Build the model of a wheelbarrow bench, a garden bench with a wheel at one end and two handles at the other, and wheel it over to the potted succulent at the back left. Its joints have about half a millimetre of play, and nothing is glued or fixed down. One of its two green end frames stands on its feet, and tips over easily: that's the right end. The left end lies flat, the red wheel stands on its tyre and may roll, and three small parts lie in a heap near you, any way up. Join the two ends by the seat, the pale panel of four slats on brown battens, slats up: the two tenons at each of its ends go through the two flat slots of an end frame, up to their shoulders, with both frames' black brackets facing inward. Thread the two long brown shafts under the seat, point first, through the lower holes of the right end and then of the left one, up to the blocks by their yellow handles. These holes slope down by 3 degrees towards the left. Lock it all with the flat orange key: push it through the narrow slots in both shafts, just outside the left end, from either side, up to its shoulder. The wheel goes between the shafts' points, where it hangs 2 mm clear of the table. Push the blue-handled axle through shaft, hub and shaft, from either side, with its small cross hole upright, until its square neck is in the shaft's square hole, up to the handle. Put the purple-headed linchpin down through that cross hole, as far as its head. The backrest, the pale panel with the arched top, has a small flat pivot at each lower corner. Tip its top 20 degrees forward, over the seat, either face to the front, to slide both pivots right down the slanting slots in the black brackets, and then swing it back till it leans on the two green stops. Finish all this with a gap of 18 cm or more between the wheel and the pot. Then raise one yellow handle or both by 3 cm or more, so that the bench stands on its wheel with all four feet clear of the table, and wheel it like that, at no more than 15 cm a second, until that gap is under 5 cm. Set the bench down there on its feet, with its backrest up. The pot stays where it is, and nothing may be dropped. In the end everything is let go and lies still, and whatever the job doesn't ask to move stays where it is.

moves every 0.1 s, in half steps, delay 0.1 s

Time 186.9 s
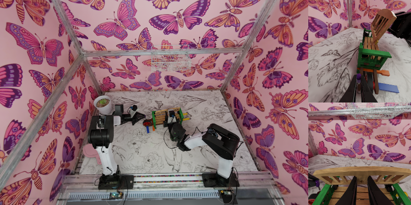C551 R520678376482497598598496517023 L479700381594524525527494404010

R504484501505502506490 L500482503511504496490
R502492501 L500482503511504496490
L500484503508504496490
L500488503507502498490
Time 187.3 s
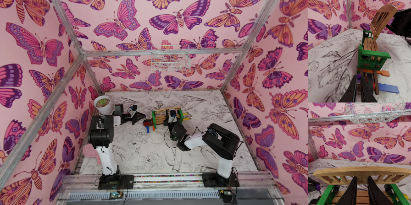C551 R520676377483494598599499517023 L480699381595522524525496403010

L498492503
L498494503
L499496502
hold
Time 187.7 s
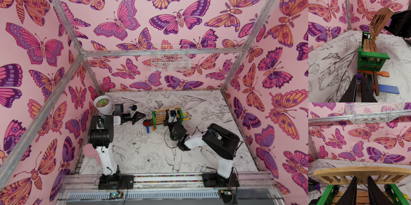C551 R520676377483494598599499517023 L480698381595521523524498403010

hold
L500500503
L503502502502502501490
L504504505
L504508505
L504512505
L504518505
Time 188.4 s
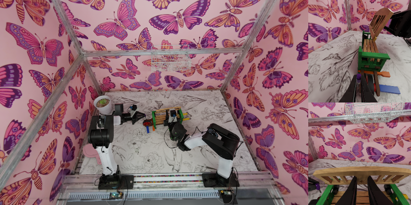C551 R521676377484494598599499516023 L480699381595521523524499403010

L505518504
L505516504
L505512504
L505510504
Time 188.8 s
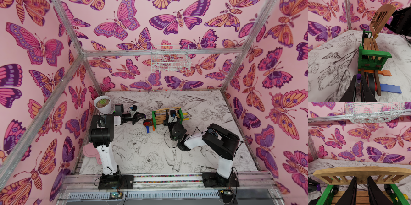C551 R520676377484494598599498516023 L480700382595521523524498403010

L504510501
L504508501
L504508501
L504508501
L504508501
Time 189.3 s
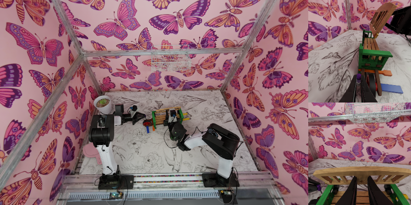C551 R520676377484494598599498516023 L480701382595521523524498403010

L502504501
hold
hold
hold
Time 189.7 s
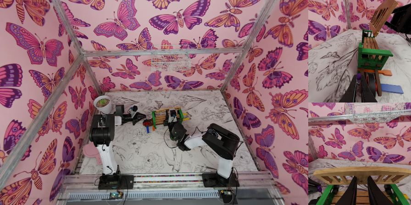C551 R520676377484494598599498516023 L480702382595521523524498403010

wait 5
L502500501
hold
L504502501501500498490
L504502501
L504502501
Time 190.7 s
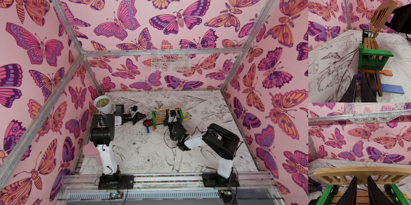C551 R520676377484494598599498516023 L481701382595520523524501403010

L505504496
L504504495
L504506495
L502506494
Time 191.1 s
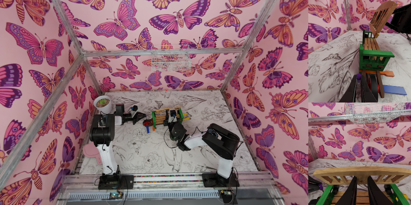C551 R520676377484494598599498516023 L481701383595520523523501403010

L502506494
L502508494
L502508494
L501506496
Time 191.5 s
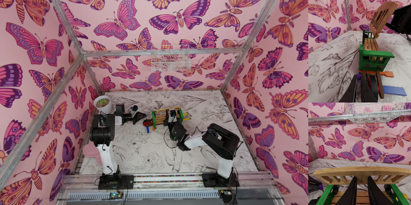C551 R520676377484494598599498516023 L481701382595520523523500403010

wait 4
L498502499
hold
L500504500
hold
L499504502
hold
hold
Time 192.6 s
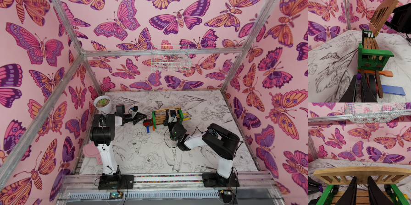C551 R520676377484494598599498516024 L481702382595520523523499403011

L499504502
L499504502
L499506502
L500508503
L500510503
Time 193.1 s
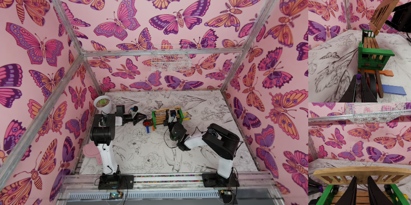C551 R520676377484494598599498516024 L481703382595520523523499403011

L500510500
L500510500
L500510500
L500510500
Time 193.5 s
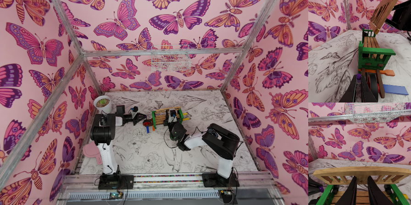C551 R520676377484494598599498516024 L481703382595520523523501403011

L498510499
L498508499
L498508499
L498508499
L498508499
L498508499
L498506499
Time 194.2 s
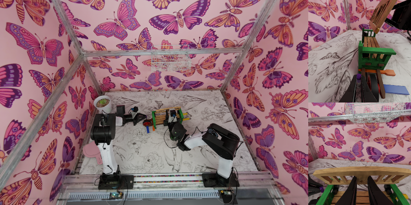C551 R520676377484494598599498516024 L482704382595520522523500403011

hold
hold
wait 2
L499496502
L499492502
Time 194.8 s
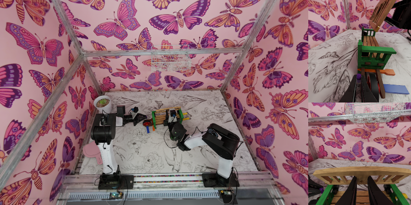C551 R520676377484494598599498516024 L482705382595520522523499403011

L499488502
L496484502
L495476504
L492472504506498499490
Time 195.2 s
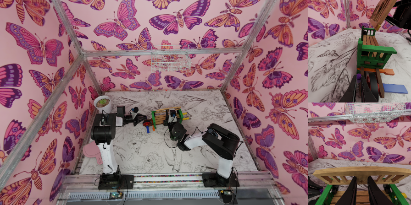C551 R520676377484494598599498516024 L482706381595521522523496403011

L489468504508498499490
L488466506508498499490
L488466506508498499490
L488466506508498499490
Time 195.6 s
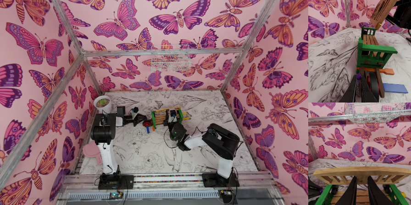C551 R520676377484494598599498516024 L481706381595521522524495403011

L490466507508498499490
L490466507511498498490
L491466506511498498490
L492470507510498500490
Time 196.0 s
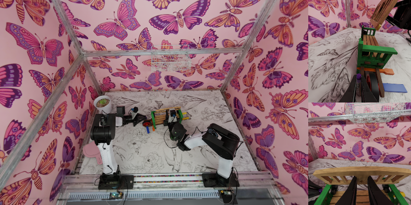C551 R520676377484494598599498516024 L481704381595521523524496403010

L495478506508500499490
L500490503
L504496501
L504498501
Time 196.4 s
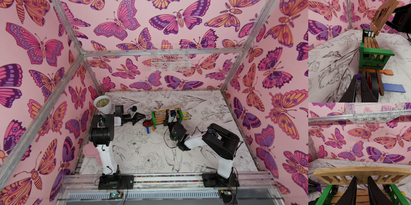C551 R520676377484494598599498516024 L479702382595521525526499403010

L504498501
L506498499
L506498499
hold
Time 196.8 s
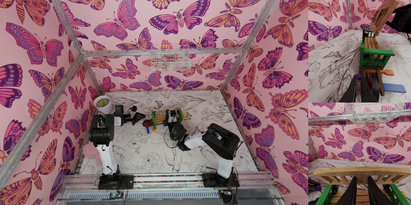C551 R520676377484494598599498516024 L479702382595520525526500403011

hold
hold
L502500497
L504502495
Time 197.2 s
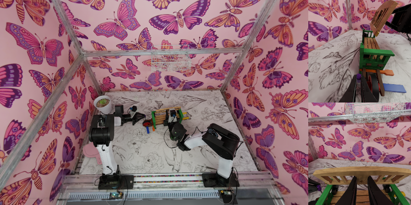C551 R520676377484494598599498516024 L479701382595520525525500403011

L505502494
L506504492
L507504490
L506506489
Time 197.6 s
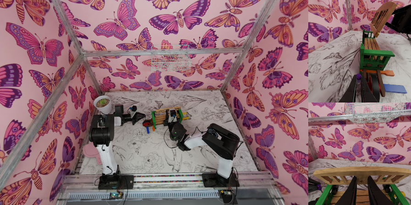C551 R520676377484494598599498516024 L480701382595519525525501403011

L506506489
L503508490
L503508490
L503506492
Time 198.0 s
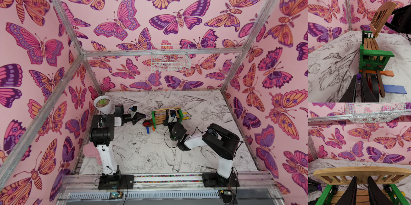C551 R520676377484494598599498516024 L480702382595520524525500403011

L502502497
hold
hold
hold
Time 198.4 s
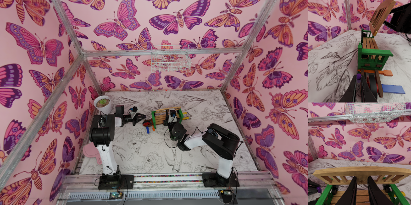C551 R520676377484494598599498516024 L480702381595520524525499403011

hold
L495498504502496501490
L489496504
L491496506
L492496507
L494498505
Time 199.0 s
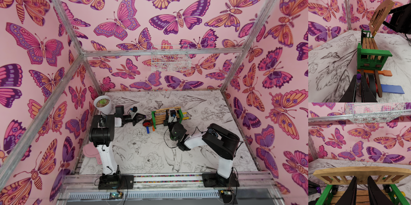C551 R520676377484494598599498516024 L480702381595520524525499403011

L494498505
L494498505
L494498505
L494500505
L494500505
L495500504
L496500505
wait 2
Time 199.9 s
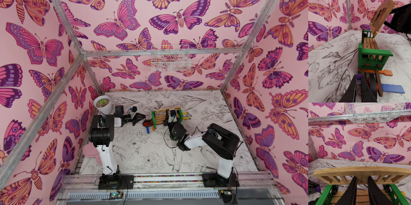C551 R520676377484494598599498516024 L480702381595520525526499403010

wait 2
L500500503
hold
L500502503
hold
L500504500
L500506500
L500506500
L500506500
L502508501
L502510501
L503512500
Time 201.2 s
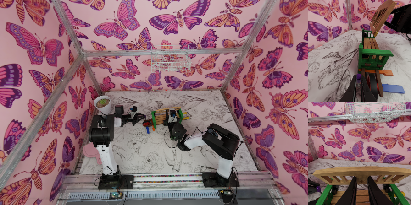C551 R520676377484494598599498516024 L480701381595520525526500403010

L501516498
L502522497
L502526497
L504528495493500500490
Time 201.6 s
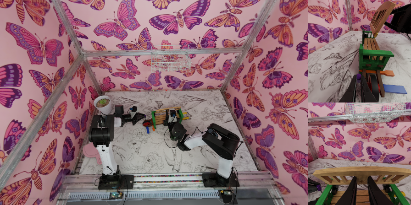C551 R520676377484494598599498516024 L480701382595519526526503403010

L504528495492500501490
L502526494492500501490
L503524492493500500490
L503524492491500498490
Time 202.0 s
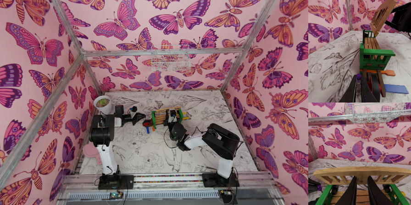C551 R520676377484494598599498516024 L480701382594520526526503404010

L503524492491502498490
L503522492491502498490
L503516492493502500490
L503508492
